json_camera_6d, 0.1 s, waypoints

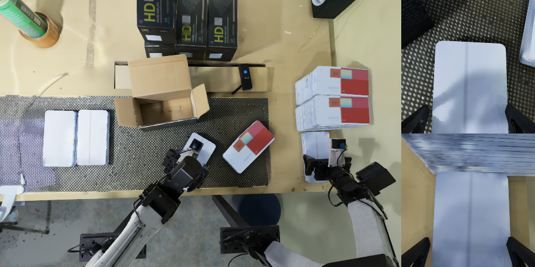R 422 84 770, -3 -45 89, 100 -4 2, 94. L -34 89 722, 25 -32 91, 87 50 -7, 94. Camera 769, 9 -9 -99
{"right": {"position": [0.422, 0.084, 0.770], "rotation": [-0.027, -0.894, -0.447, 0.999, -0.039, 0.016], "gripper": 0.094}, "left": {"position": [-0.034, 0.089, 0.722], "rotation": [0.431, -0.809, -0.400, 0.866, 0.496, -0.069], "gripper": 0.094}}

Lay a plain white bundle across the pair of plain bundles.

{"right": {"position": [0.429, 0.085, 0.780], "rotation": [-0.004, -0.902, -0.432, 0.999, -0.023, 0.038], "gripper": 0.095}, "left": {"position": [-0.027, 0.096, 0.734], "rotation": [0.448, -0.806, -0.386, 0.858, 0.509, -0.068], "gripper": 0.095}}
